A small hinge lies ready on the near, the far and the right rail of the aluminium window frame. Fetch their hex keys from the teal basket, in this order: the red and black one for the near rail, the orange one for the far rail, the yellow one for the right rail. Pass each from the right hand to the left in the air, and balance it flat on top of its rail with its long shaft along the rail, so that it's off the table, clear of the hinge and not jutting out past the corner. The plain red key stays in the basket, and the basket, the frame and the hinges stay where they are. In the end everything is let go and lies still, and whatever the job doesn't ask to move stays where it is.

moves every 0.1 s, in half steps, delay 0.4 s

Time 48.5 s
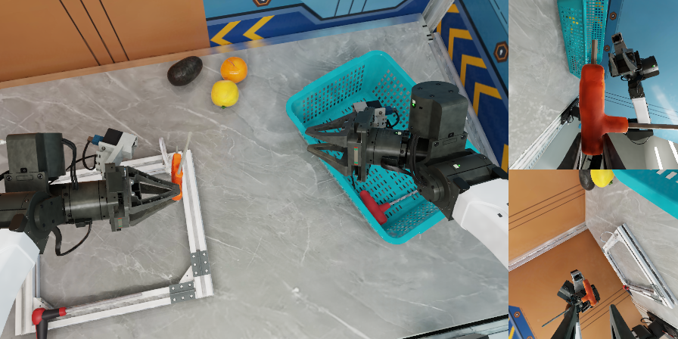C569 R526642317412538528520584449031 L471640291592532521529406519020

R541564521464516466500 L439516489498500530490
R544566522462518465500 L431518496497498532490
R547570518461518463500 L427522497495498536490
R541564517464516466500 L435518497493498531490
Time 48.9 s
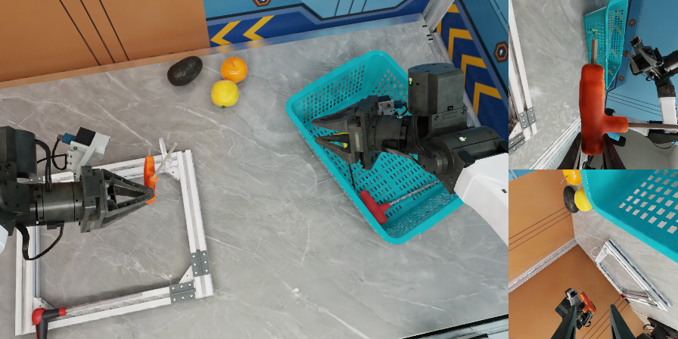C569 R529645323419551530525575439031 L461641292586546523544411515020

R544570515463518463500 L431520500493496533490
R548574514459520463500 L426524501490496537490
R543570511462518465500 L436522501489496530490
R543576509460520465500 L430524504487496534490
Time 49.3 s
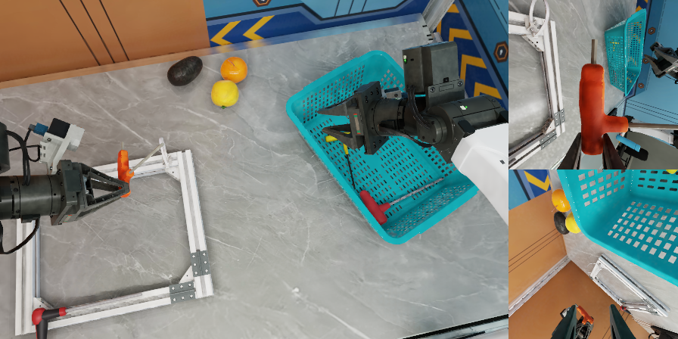C569 R533648330431566530529563428031 L448643296574562528561422512020

R544582503457522462500 L426528503484494536490
R539578500460518467500 L434524500483496531490
R540584496458520465500 L431530500481496533490
R539590488455522462500 L427536499478496536490
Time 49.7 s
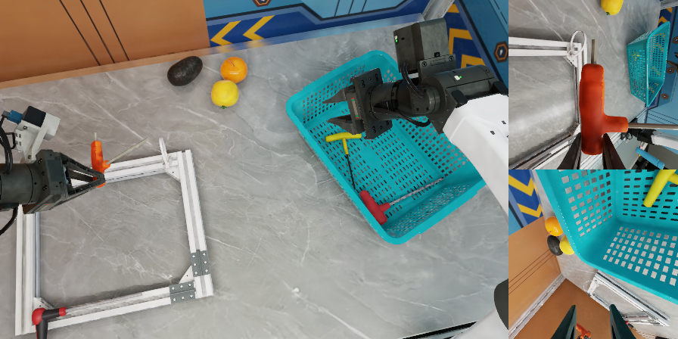C569 R537652335443577528531552421031 L438645299561574530574434514020

R532582486460518467500 L438534495481496531490
R527590479458518465500 L436542495478496534490
R528598473457520462500 L432548494478496538490
R526586475462518467500 L442540496481498533490
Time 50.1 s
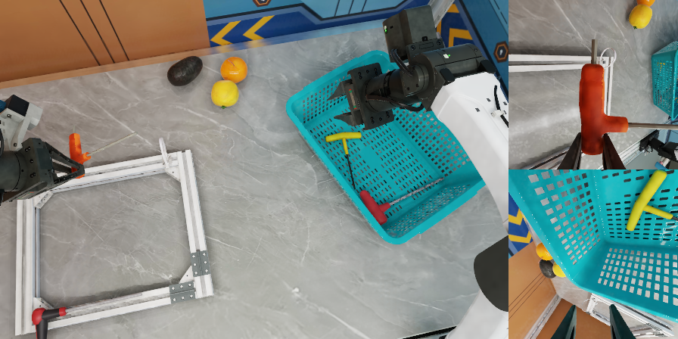C569 R541658340456587524529539413031 L427647305545584530584449518020

R527594471463516470500 L446556493480498535490
R527598469467514473500 L448566493480498539490
R524586472470512477500 L457558493483498533490
R520576472475508482500 L469572493483500531490
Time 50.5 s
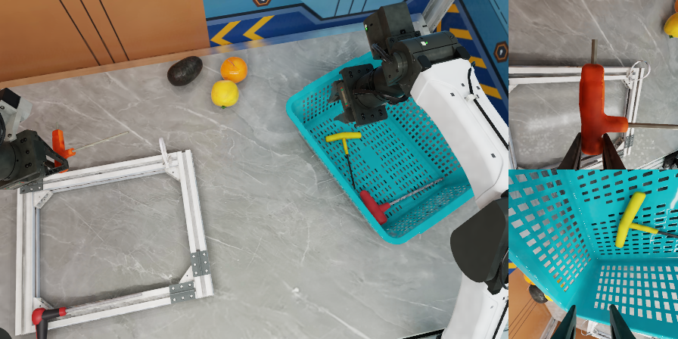C569 R542666342469593517527526407031 L418653308528593526592467522020

R518564473479506485500 L478578489484500527490
R518554473482504488500 L482578488486500528490
R516554471482502488500 L486554491490500520490
R515554468480502490500 L487538495495498515490
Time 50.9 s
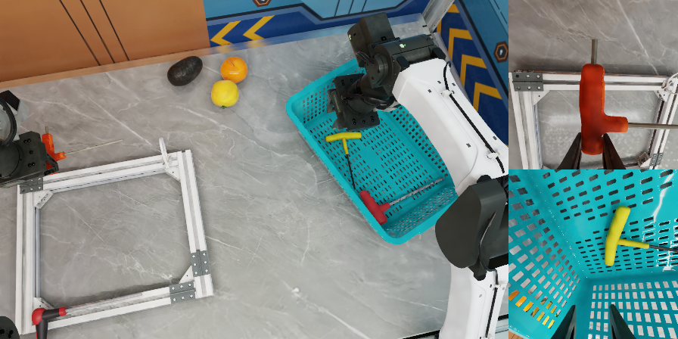C569 R543674342476596512524518405031 L411659309513597522595482525020

R515550468480502490500 L489530494496498511490
R515548468482502490500 L493536486494498509490
R515548468480502490500 L497532483492498507490
R515548468480502490500 L499526485493498505490
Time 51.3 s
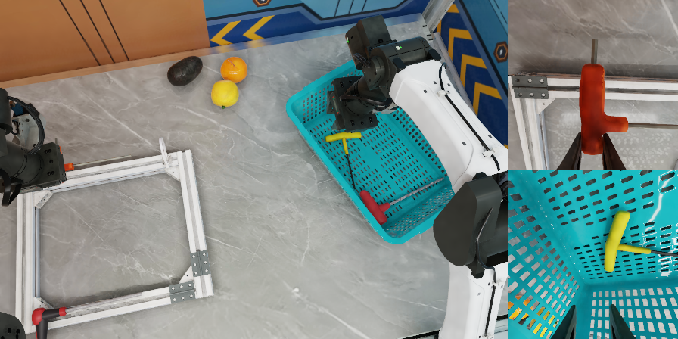C569 R543676342477597512523517404031 L409670309501598517597495524020

R514540472482502490500 L501520486495498505490
R511530476485500493500 L501520484493498503490
R508516483491500496500 L502522480492498500490
R504504491 L502520482492498500490
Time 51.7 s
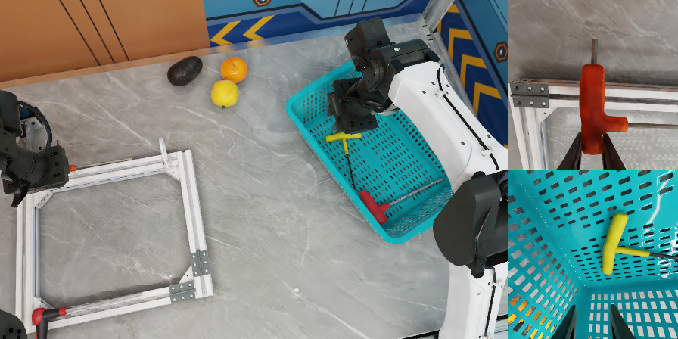C569 R544678341478597511523516404031 L408675309497599517597499524020

L502518482492498500490
L503516478492498500490
L503514478490498498490
L505514477490498498490
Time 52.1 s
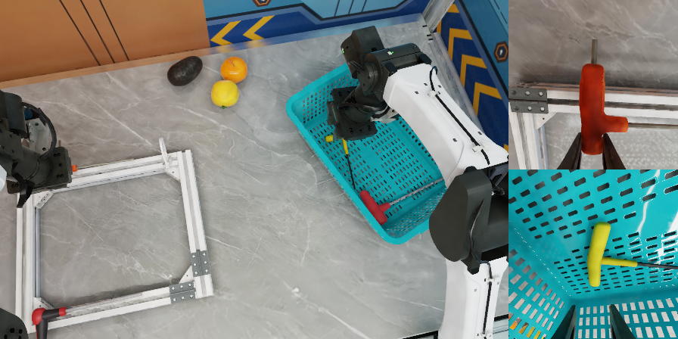C569 R545681339481598505523509403031 L408677310496598517597500524020

L505510478490498498490
L505510478490498498490
L505510478492498498490
L504508482492498498490
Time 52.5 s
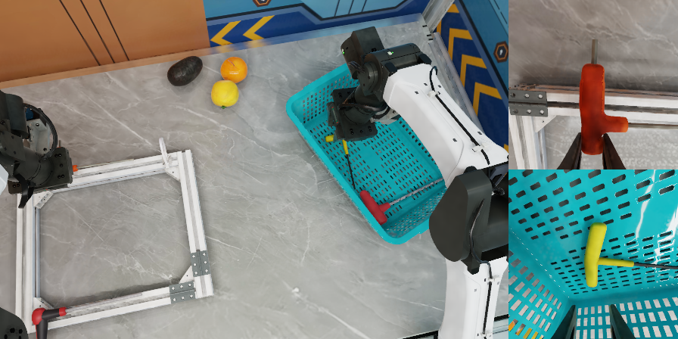C569 R545681338481598504523508403031 L408678310495598518597500524020

L503504486
L501496496
L500496500
L499494504
L499494504
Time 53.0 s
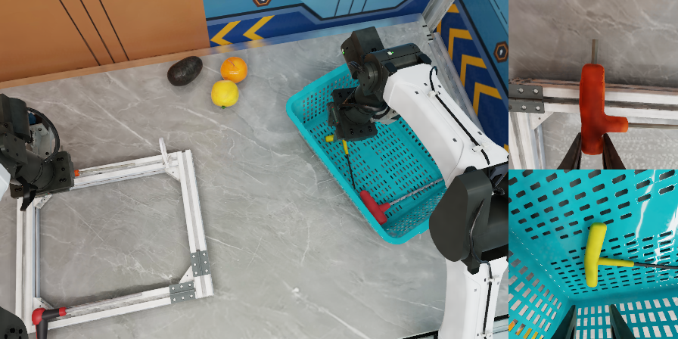C569 R545681338481598504523508403031 L408679308496599514597500525020

L499494504
L499494506
L499496506
L499496504
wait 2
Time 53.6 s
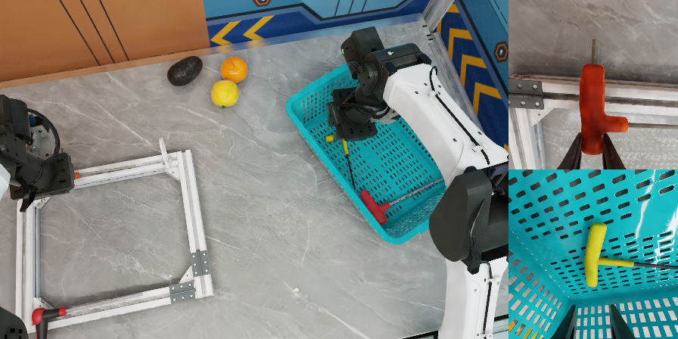C569 R545681338481598504523508403031 L408679307496599513597500525020

hold
R498508502 L500506500
R495516503 L500510502
R493528505 L500516502502498500490
R493538503 L500520500
R494544499 L500524498
R493540496 L500520498
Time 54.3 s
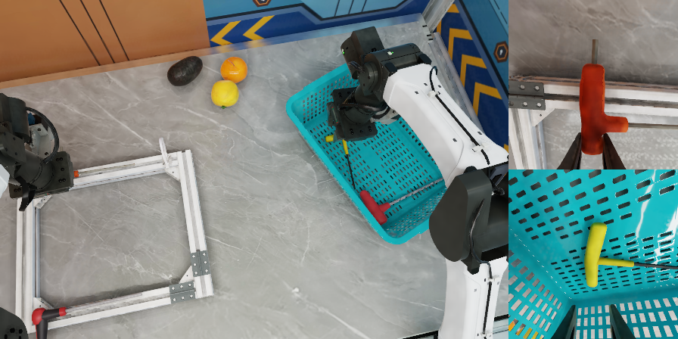C569 R545681339481598505523509403031 L408679307496599514597500525020

R492530498 L500516498
R492524498 L500516498
R492524498 L503516497
R495528495500498500500 L501516496
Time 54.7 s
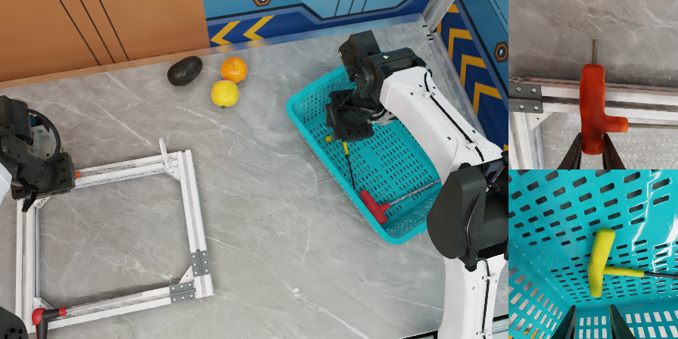C569 R545686339481598505523509403031 L408681308496599514597500525020

R495528495 L501516496
R495524493 L501514496
R495516497 L501514494
R495514495 L501514494
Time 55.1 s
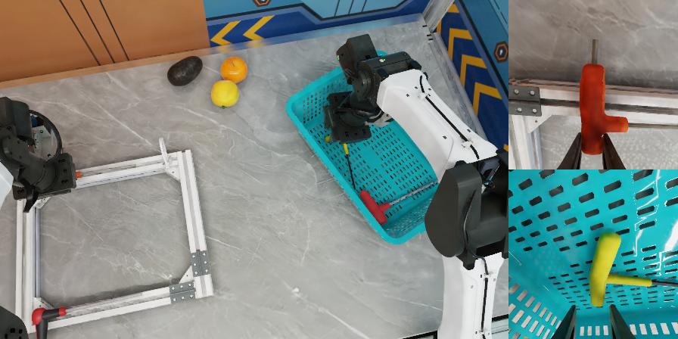C569 R544688340481598506523510403031 L408681308496599515597500525020

R495512493 L501514494
R496512491 L501510494
R496514489 L500506498
R496514489
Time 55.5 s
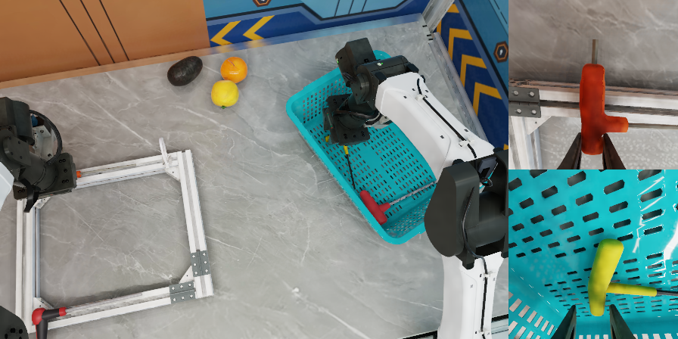C569 R544690340481598506523510403031 L408682308496599515597500525020

R498510491
R498504498
hold
hold
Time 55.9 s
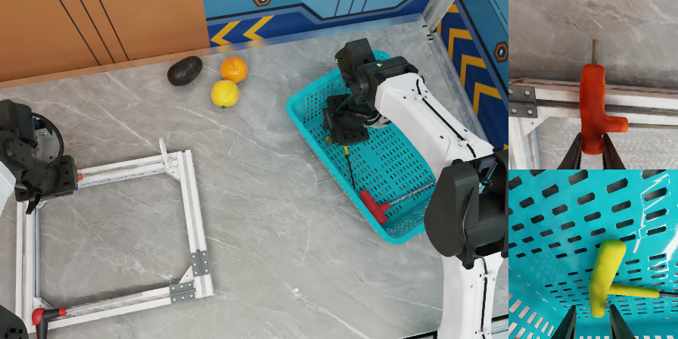C569 R544691340481598506523510403031 L408683307496599514597500526020

R500500500500500500469 L502502498498498500490
R500500500498500500469
R500500500498500500487 L502504500
R500500500500500500487 L500508500
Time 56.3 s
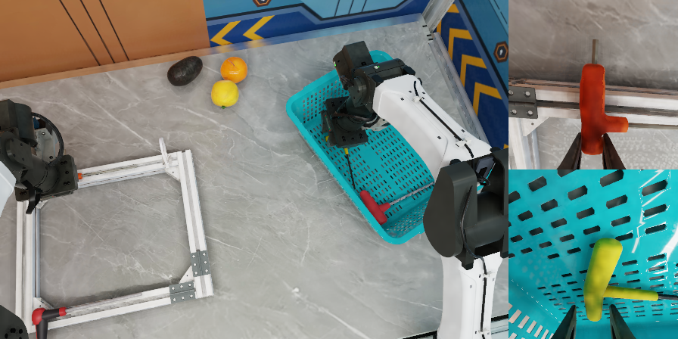C569 R544691339481598505524509403031 L408683308496599515597500526020

R500500500500500500487 L500508502
L500506500
L500506500
L500506500
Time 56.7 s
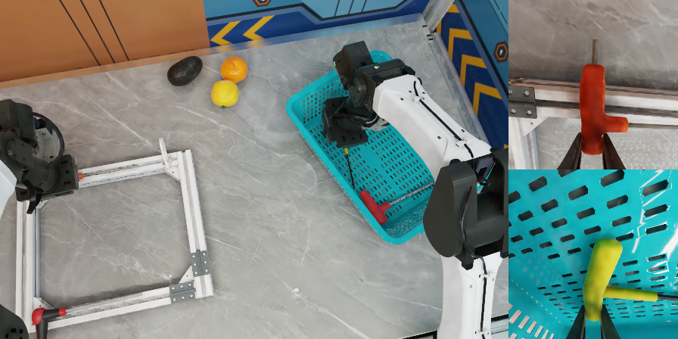C569 R544691339481598505524510403014 L409683308496599514596500526020

L500504500498498498514
L500504500498498498512
L500504500498500498510
hold
L500496502
L500496502
L497494503
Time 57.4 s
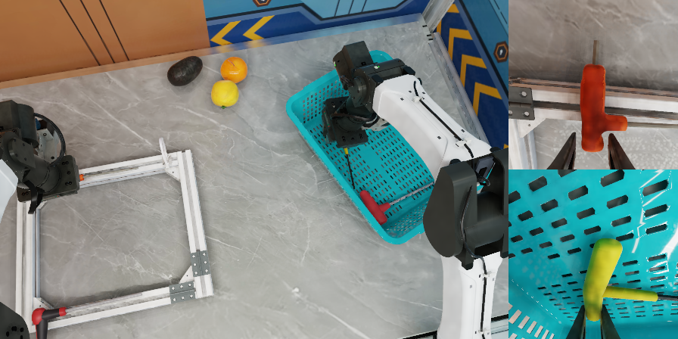C569 R544691339481598505524510403014 L409684307496599513596500527031

L498492502
R500492500 L504480501
R500486498 L509468496501500496500
R501462496503500503490 L526450493502502488500
R501436494505498505490 L542434493506502481500
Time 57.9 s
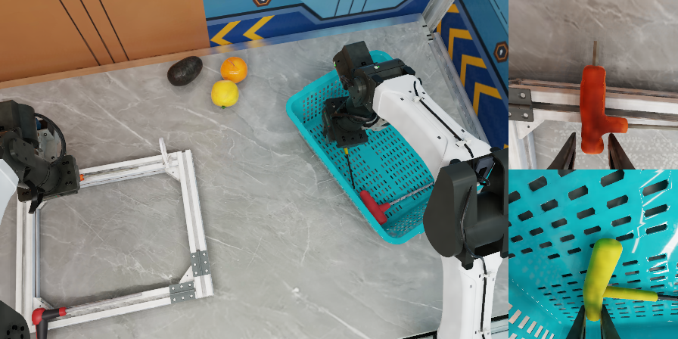C569 R544691339481598505524510403014 L408684308496599514596500527031

R500396492516494512490 L563420491510504471500
R500358490526490520490 L580408488514506464500
R498336491537486526490 L584406489516506464500
R495338493541486529490 L584408491516506464500
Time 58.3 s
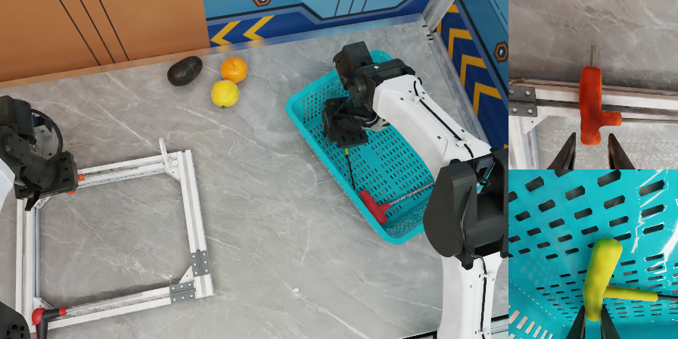C569 R544691339481598504524509403014 L410681308499599514596497527031

R497362495537486526490 L575418491513504468500
R493382494535486526490 L573426491511504468500
R490386492535484526490 L574428489511504468500
R488382489537484526490 L574426489511504468500
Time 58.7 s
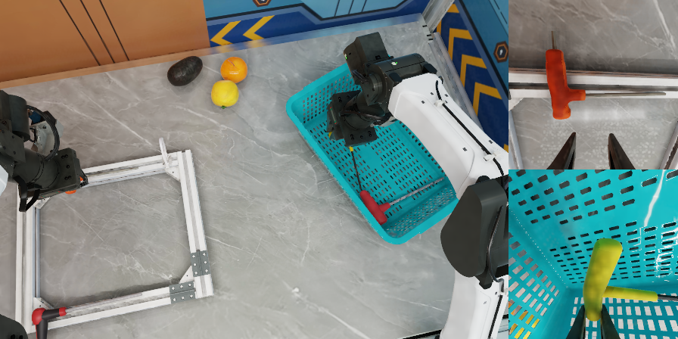C569 R543674336473595513527521406014 L420672307515597518595481524031

R484374488541486527490 L576422489511506468500
R479370485543486530490 L576420489511506468500
R477374481541486529490 L574422489511506468500
R470376477543484530490 L575424485509506467500
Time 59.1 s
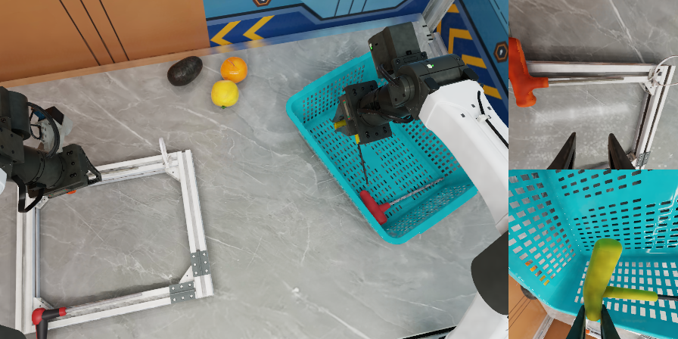C569 R542661333462590522529534411014 L429667307529594519592467522031

R465380472543484530490 L575422485509506467500
R463384470543484528490 L574422487509508467500
R458384467543484528490 L575422485507508467500
R449384461545484530490 L575422485507508467500
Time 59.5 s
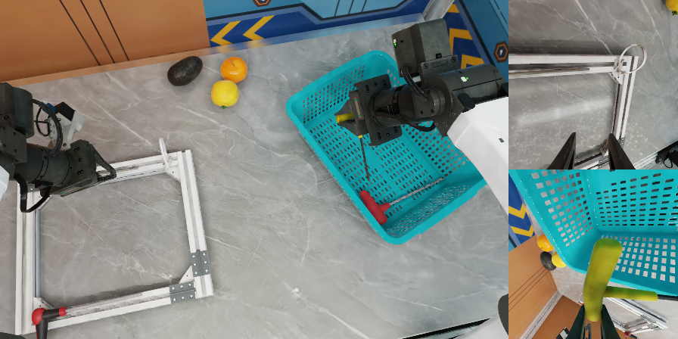C569 R540647330451581532529549418014 L438661306542589520587455520031

R449386459545484530490 L573424483505508466500
R448388456544486532490 L574426481505508466500
R446386456544486532490 L574424481505508466500
R446390454544486532490 L572426480503508466500
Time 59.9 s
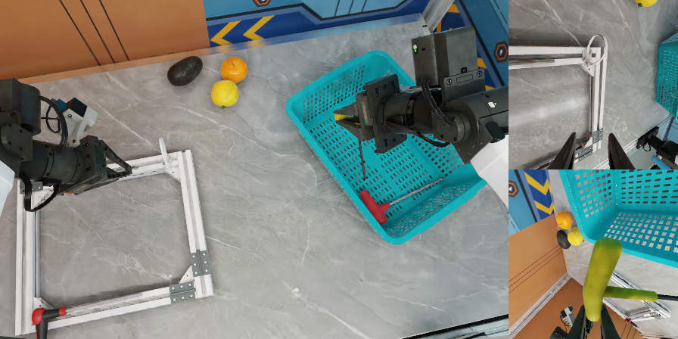C569 R535637324441571539528563427014 L447655306554582519580443517031

R445390452544486534490 L571424482503508466500
R445390450546488534490 L573424483504510464500
R445392450546488534490 L572430480501510465500
R446392448548488535490 L572434480497510465500
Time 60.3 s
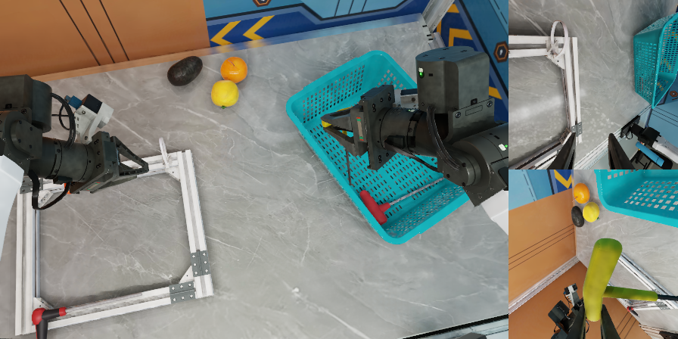C569 R528627316431559543525575438014 L457649305565574516573433515031

R448394448548492535490 L572438480495510464500
R450396448548492535490 L569442484495510466500
R450402446547494537490 L569448484493512466500
R450408445549494539490 L571452484491512465500
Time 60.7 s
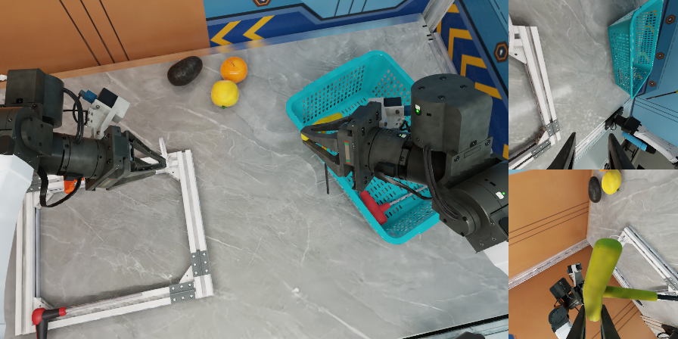C569 R518620306422545543520584450014 L466642304575565514564424512031

R456414446547496539490 L566456485489512465500
R459434451551494541490 L571456484487512465500
R465448454554494546490 L575454485487514463500
R475454464548496543490 L564458485489512467500
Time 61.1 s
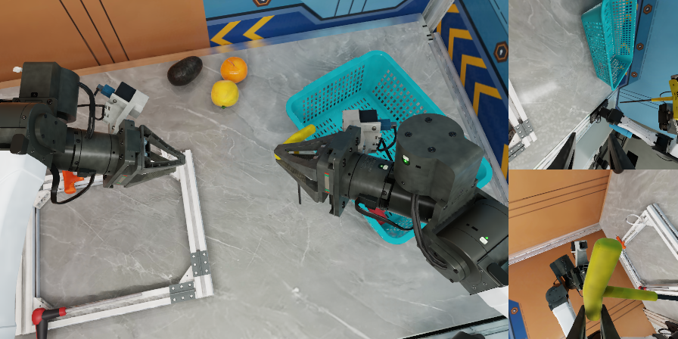C569 R508616296415531542515592464014 L476635303583554509554416509031

R487458475548496543490 L558464486492510470500
R497450487548498545490 L549468490493508474500
R500464490546498542490 L544474493495508476500
R501466488541496537490 L540476492496508479500
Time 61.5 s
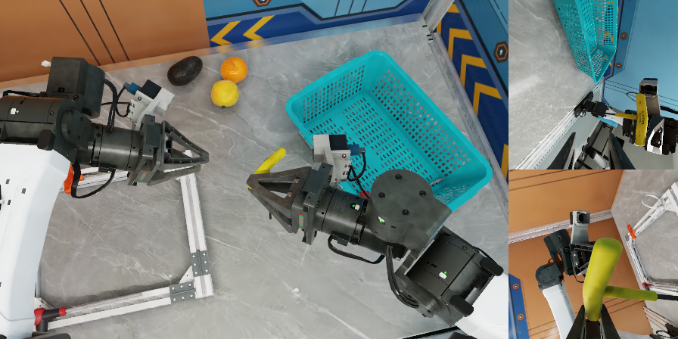C569 R500622288410518539509597475014 L486631301590543501543410511031

R503444486538496533490 L530482494495506483500
R507432485536496532490 L522488494495504487500
R509436486535496530490 L517492495496502489500
R509454486531496525490 L515496495496502489500
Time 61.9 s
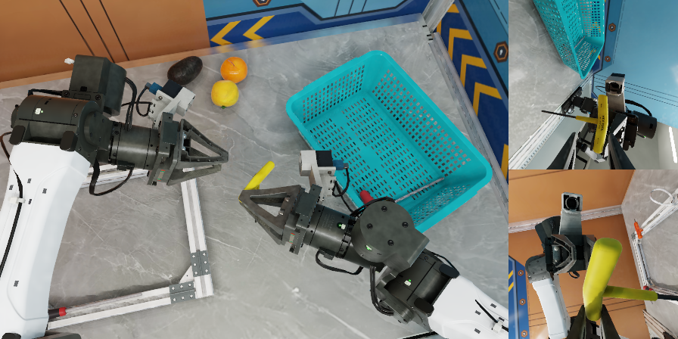C569 R498630287408505539499599485014 L492628300593536498536407512031

R509464486526496522490 L516494493498504489500
R511460486526496520490 L516484491500504490500
R511456486526496522490 L515480489502504490500
R511456486524496519490 L515480489502504490500
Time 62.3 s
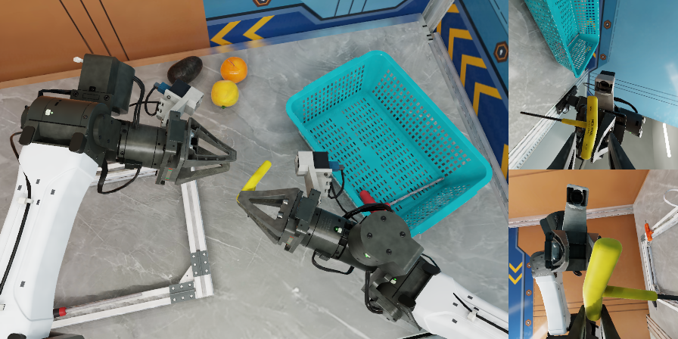C569 R497629287408496539492599492014 L494628301594534497534407515031

R511458486523498517490 L511482488502504490500
R513456486523498517490 L509480488502504490500
R513454488521498517490 L507478487502504492500
R512456490519498514490 L507478487502504492500
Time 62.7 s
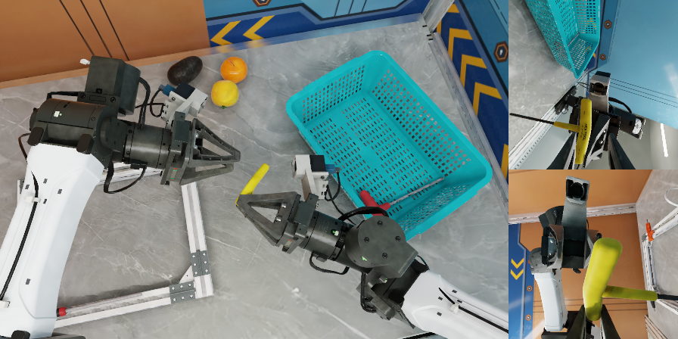C569 R497632287407493537490599495014 L496629301594533496533407515031

R511456488517498514490 L507480487502504492500
R511454488517498514490 L504482489501502494500
R511456488517498514490 L502486492
R512458490518500512490 L499486494
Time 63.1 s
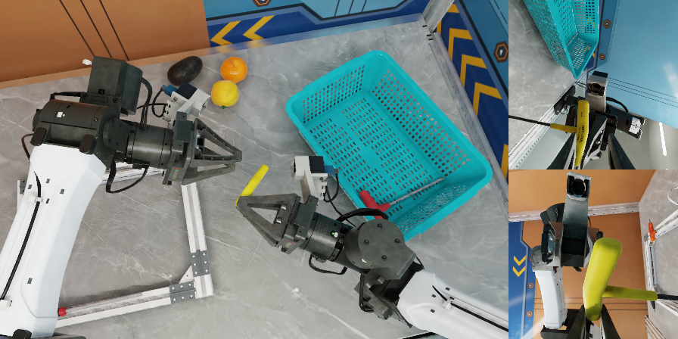C569 R497632286407490537488599497014 L496629301595531496532406515031

R510462490516500512490 L498488498
R508466491512500509490 L498494500
R508472493509500508490 L500500502
R505480495505500505490
